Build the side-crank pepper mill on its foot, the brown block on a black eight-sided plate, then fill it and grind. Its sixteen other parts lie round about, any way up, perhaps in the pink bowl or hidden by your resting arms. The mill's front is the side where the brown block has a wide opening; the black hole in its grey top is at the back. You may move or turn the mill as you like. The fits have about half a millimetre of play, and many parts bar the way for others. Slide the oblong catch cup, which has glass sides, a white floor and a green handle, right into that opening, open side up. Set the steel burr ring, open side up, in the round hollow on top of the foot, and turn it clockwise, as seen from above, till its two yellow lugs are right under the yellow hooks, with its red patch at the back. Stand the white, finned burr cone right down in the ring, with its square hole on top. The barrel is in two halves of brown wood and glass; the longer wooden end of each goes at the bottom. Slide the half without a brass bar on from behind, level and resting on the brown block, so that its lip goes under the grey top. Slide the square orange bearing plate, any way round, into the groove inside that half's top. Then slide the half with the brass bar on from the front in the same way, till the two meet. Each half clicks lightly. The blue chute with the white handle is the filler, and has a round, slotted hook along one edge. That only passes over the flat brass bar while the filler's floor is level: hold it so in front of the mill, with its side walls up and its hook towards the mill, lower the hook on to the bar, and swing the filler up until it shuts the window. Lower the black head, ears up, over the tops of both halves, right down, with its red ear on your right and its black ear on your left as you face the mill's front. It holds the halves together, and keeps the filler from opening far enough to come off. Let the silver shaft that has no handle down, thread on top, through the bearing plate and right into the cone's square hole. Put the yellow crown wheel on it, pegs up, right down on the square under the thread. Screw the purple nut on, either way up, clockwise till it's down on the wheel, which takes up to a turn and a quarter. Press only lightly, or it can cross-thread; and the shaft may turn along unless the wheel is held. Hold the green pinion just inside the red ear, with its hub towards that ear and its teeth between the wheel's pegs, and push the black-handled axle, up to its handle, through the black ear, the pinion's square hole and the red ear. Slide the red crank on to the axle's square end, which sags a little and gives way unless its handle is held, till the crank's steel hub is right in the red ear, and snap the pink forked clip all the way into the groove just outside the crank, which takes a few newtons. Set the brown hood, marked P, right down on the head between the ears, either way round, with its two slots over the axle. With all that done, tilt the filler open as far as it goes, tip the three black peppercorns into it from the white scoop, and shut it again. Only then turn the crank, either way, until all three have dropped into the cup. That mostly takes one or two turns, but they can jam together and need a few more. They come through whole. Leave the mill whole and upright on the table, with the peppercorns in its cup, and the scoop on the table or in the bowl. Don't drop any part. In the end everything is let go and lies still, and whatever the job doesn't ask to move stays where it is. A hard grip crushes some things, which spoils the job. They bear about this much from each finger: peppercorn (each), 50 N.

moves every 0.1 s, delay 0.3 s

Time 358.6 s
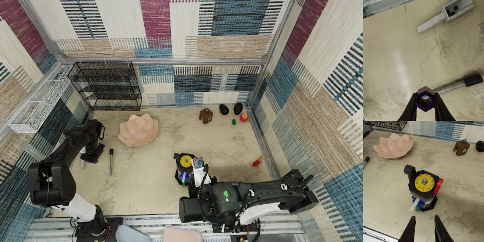C551 R509660318476555580596502528025 L386697353470596499529510595021

L545493523497540491490
L545493520497539492490
L544494519498538492490
L546494517498538493490
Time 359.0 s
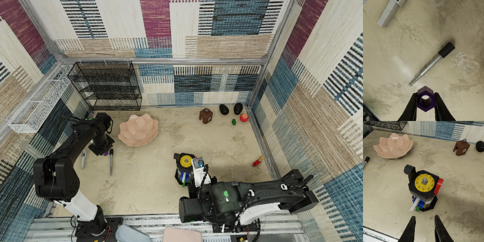C551 R509660318476555580596502528025 L399692362481598507566507575021

L548493516499538493490
L551492515499539493490
L551492513500540492490
L552492511500540492490
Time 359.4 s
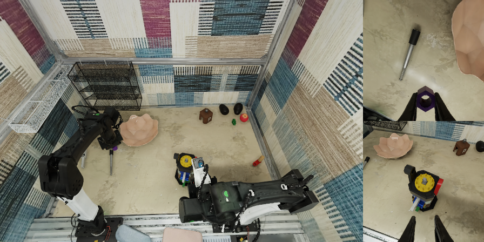C551 R509660318476555580596502528025 L411689367489599511586504551021

L552492508501540493490
L554491506502540493490
L554491504502540493490
L554491502503540492490
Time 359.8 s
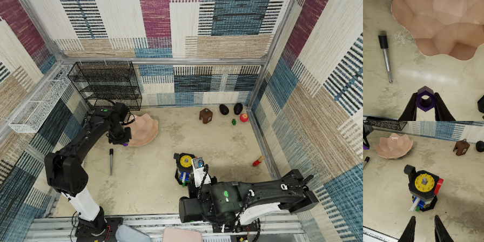C551 R509660318476555580596502528025 L427683371501599514599497512021

L554491502503540492490
L555491498504540492490
L556490497504540492490
L554491494505539492490
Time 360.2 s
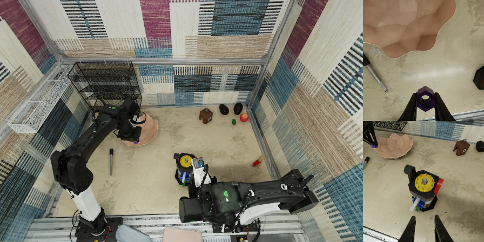C551 R509660318476555580596502528025 L440679371511598515598493480021

L552491493505538492490
L551491489505538492490
L553490488506539491490
L554490485506540491490
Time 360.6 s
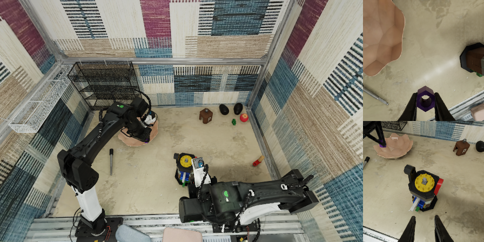C551 R509660318476555580596502528025 L456673368522597512581489442021

L554489483506540490490
L553489480507539490490
L552489478507539489490
L549490477507538489490
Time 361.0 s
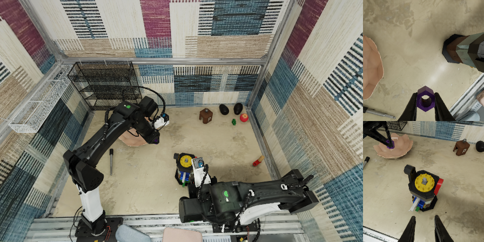C551 R509660318476555580596502528025 L469669364531595508559488420021

L548490477507537489490
L545491476507535489490
L544491474507535489490
L543493474506533489490
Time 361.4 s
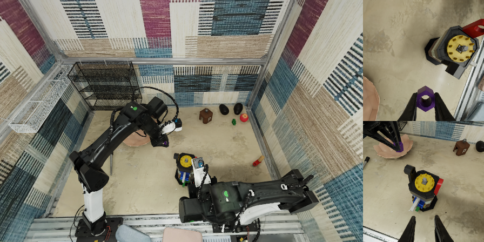C551 R509660318476555580596502528025 L482664357539592502526491404021

L542495475506531489490
L539506481504525490490
L536516486503519492490
L531524493501512493490
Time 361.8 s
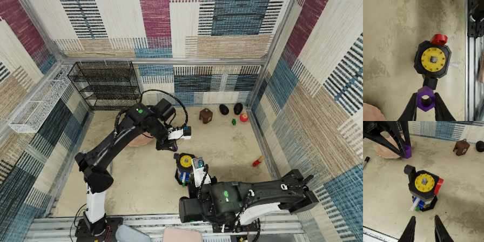C551 R509660318476555580596502528025 L492659348546589495496497400021

L527527498501508493490
L523518502502506492490
L521507503504505490490
L519494503505505489490
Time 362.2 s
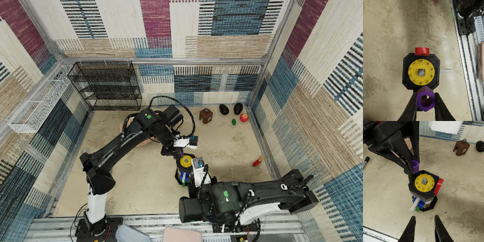C551 R509660318476555580596502528025 L498665343545589488481497402021

L517491501504505489490
L515489500504505490490
L514490499503505491490
L513490498502505492490
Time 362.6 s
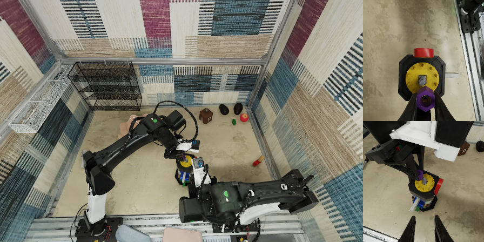C551 R509660318476555580596502528025 L500671344544589488480497402021

L513491498502504492490
L512492498502504493490
L509494498502503494490
L505496499501502497490
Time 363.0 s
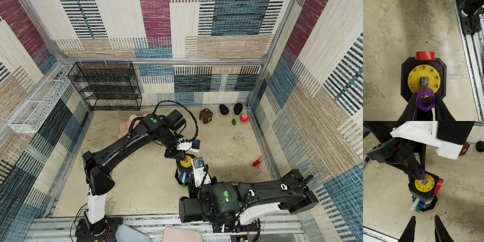C551 R509660318476555580596502528025 L501671344546588488479498402021

hold
hold
hold
hold
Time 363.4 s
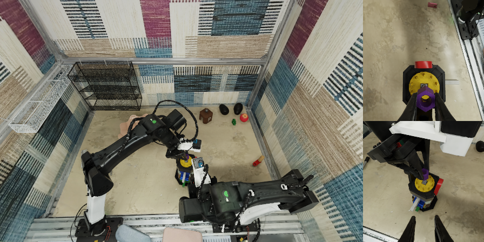C551 R509660318476555580596502528025 L504669343551585488476501403021

hold
L500506503500499500490
L499511504
L499511504
L498508503
L498501503
L497501503
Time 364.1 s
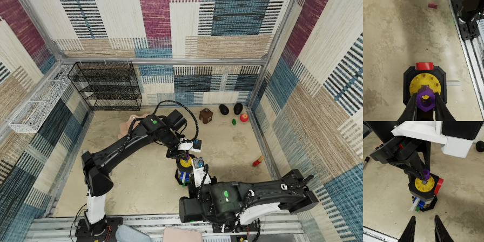C551 R509660318476555580596502528025 L504670343551585488475501403021

L497502502
L497502502
L497501501
L498499500
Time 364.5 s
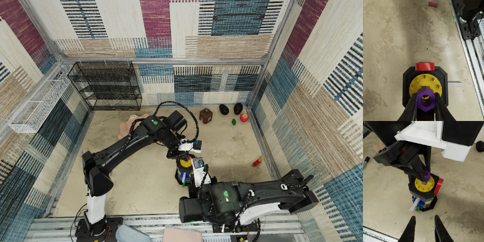C551 R509660318476555580596502528025 L505671344551585488475501403021

L498498500
L498499500
L499500501
hold
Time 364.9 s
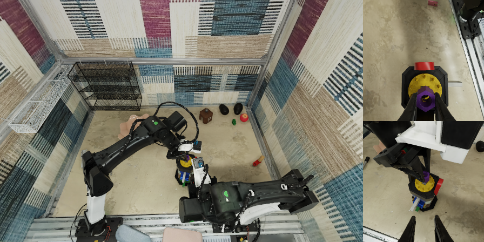C551 R509660318476555580596502528025 L504671343551585488475501403021

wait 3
L501502500
L501504500
L501507500
L501510500
L500510500
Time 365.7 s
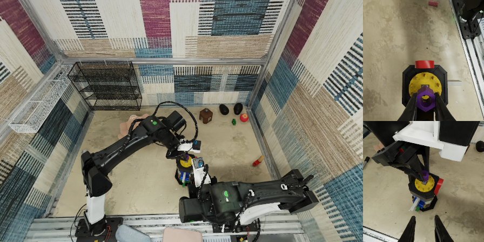C551 R509660318476555580596502528025 L504671344551585488476501403021

L501508500
L501503500
hold
hold
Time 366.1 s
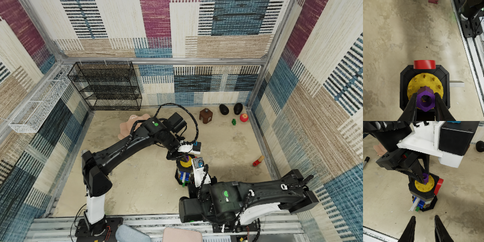C551 R509660318476555580596502528025 L504674344551585488476500403021

hold
hold
hold
hold
hold
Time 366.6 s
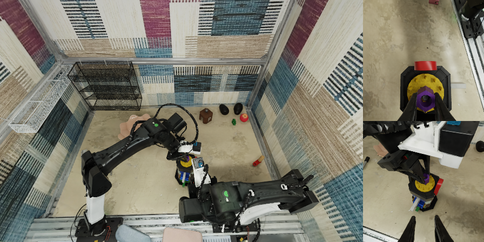C551 R509660318476555580596502528025 L504674344551585488476501403021

L499501500
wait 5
L500500500
hold
hold
L500500501500500500516
L500500501500500500516
L500500500500500500512
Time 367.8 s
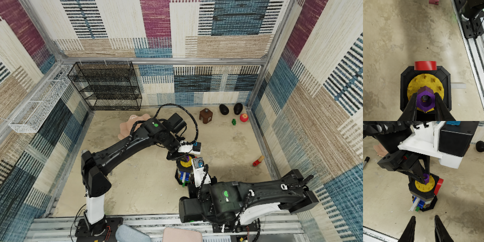C551 R509660318476555580596502528025 L504674344551585488476501403021

hold
hold
hold
L500498501
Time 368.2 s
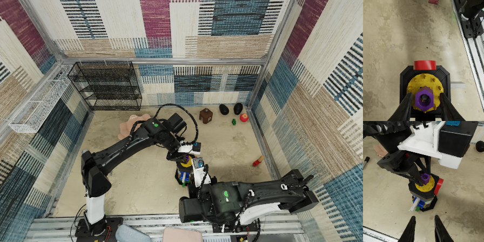C551 R509660318476555580596502528025 L504674343551585488476501403036

L499496501
L496491502
L493486502
L490479504
L487476503
L488478501
L490483498
L494491496
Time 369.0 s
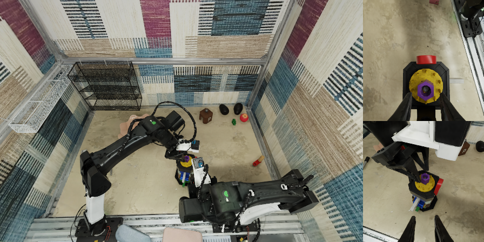C551 R509660318476555580596502528025 L502671345551585489476501403036

L497494496
L499495497
L500496498
L501496499
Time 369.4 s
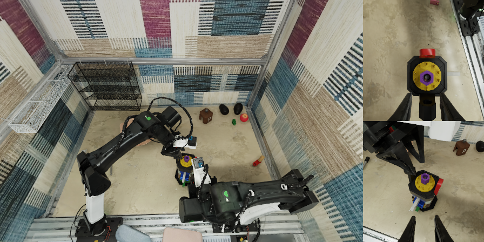C551 R509660318476555580596502528025 L499666345551586489476502403036

L501496499
L501497499
L502498499
L501499499
